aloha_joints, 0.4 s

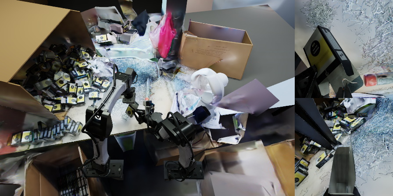R joints 35 115 30 76 -18 36, 335 69 93, 59 79 -14, 58 -54 -61, 22. L joints -18 115 106 -77 8 -105, 374 84 144, 3 -15 -99, 100 -5 4, 1. Camera -92 -6 978, 51 0 -86, 2 -100 1
[-0.316, 2.010, 1.852, -1.345, 0.140, -1.827, 0.01, 0.605, 2.003, 0.523, 1.329, -0.317, 0.623, 0.24]

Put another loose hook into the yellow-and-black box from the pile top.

[-0.330, 1.982, 1.862, -1.353, 0.168, -1.831, 0.00, 0.605, 2.003, 0.523, 1.329, -0.317, 0.623, 0.20]
